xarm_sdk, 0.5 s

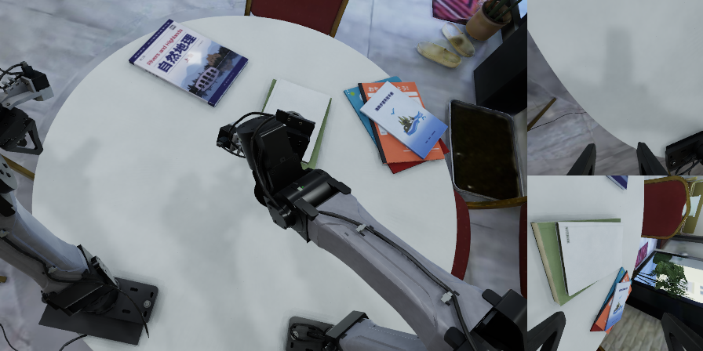R 334 -38 182, 84 -7 -55, 54 -6 84, 92. L 225 436 111, 0 -24 -97, -25 -94 24, 39. Camera -6 21 717, 42 -5 -90, 19 -97 15
right.set_servo_cartesian([334.1, -37.6, 182.5, 123.0, -0.4, 84.7])
right.set_gripper_position(847)
left.set_servo_cartesian([224.9, 435.5, 110.8, 166.2, -3.3, -14.1])
left.set_gripper_position(364)

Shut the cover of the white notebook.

right.set_servo_cartesian([332.0, -40.4, 179.7, 123.9, 0.8, 85.0])
right.set_gripper_position(850)
left.set_gripper_position(372)
